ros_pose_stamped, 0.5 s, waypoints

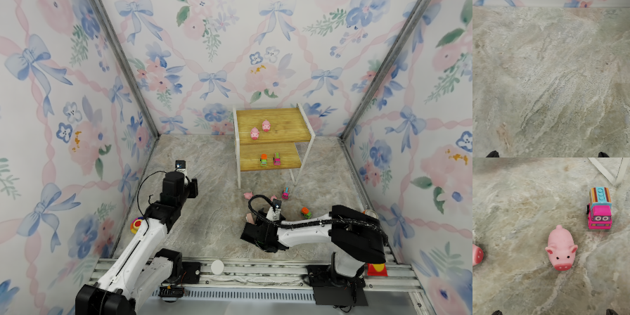R 223 -75 62, 84 -17 -51, -24 -97 -7, 67. L 305 275 184, 85 1 -53, 1 -100 0, 62. Camera -127 61 869, 63 2 -78, 2 -100 -1
right_pose: {position: {x: 0.2230, y: -0.0754, z: 0.0620}, orientation: {x: 0.860, y: -0.122, z: 0.495, w: 0.031}}
right_gripper: {position: 0.0667}
left_pose: {position: {x: 0.3052, y: 0.2745, z: 0.1845}, orientation: {x: -0.873, y: -0.005, z: -0.487, w: 0.002}}
left_gripper: {position: 0.0622}

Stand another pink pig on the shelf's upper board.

right_pose: {position: {x: 0.2225, y: -0.0827, z: 0.0662}, orientation: {x: 0.852, y: -0.110, z: 0.509, w: 0.057}}
right_gripper: {position: 0.0663}
left_pose: {position: {x: 0.3036, y: 0.2983, z: 0.1827}, orientation: {x: -0.865, y: 0.010, z: -0.502, w: -0.002}}
left_gripper: {position: 0.0637}
